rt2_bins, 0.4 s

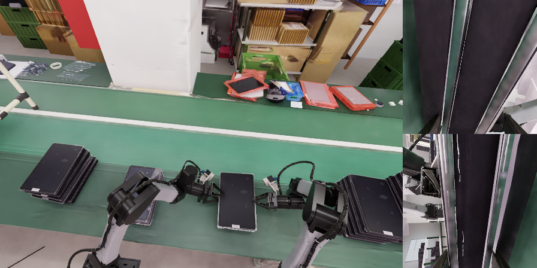R 303 -251 71, 4 96 -29, 19 -29 -94, 42. L 309 -90 64, -6 -95 -29, 5 -30 95, 62. Camera -42 -14 890, 66 4 -75, 10 -99 3

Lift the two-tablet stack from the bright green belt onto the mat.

0 130 133 122 131 136 131 157 130 127 127 125 124 129 85
